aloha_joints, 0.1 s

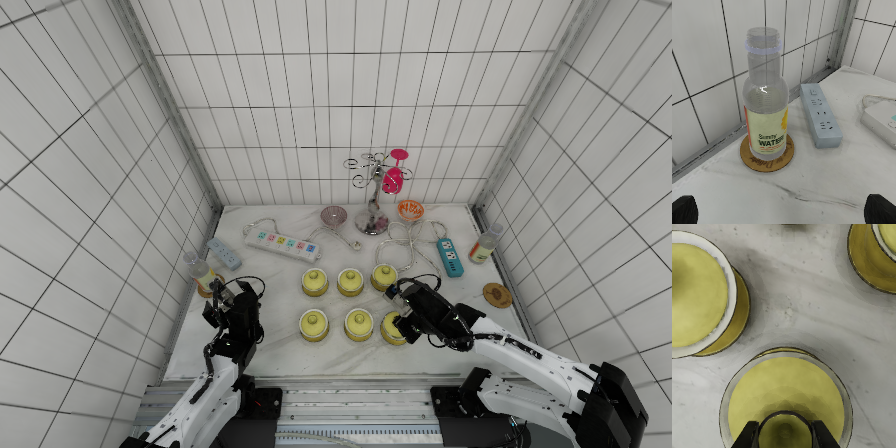R joints 42 62 36 -35 0 0, 193 -131 98, 35 33 -88, 67 -74 -1, 28. L joints -12 43 11 8 -51 -22, 255 383 159, 72 64 -27, 67 -74 3, 91. Camera -98 47 896, 64 1 -77, -1 -100 -1
[-0.206, 0.758, 0.195, 0.136, -0.885, -0.389, 0.99, 0.736, 1.077, 0.633, -0.619, 0.001, 0.001, 0.30]

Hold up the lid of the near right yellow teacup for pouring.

[-0.216, 0.753, 0.188, 0.116, -0.915, -0.410, 1.00, 0.741, 1.079, 0.606, -0.605, 0.007, 0.013, 0.23]
